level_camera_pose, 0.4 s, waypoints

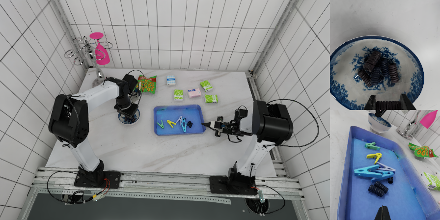R 199 782 452, -93 18 31, 19 -46 87, 0. L -189 754 491, 3 100 7, 90 0 -44, 29. Camera 833, -1 82 57, 100 1 0
R550695363407518531519454587000 L453688373503600507590500456029

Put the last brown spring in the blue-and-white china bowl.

R550698363408523532519456588000 L452693373503600508588501453026
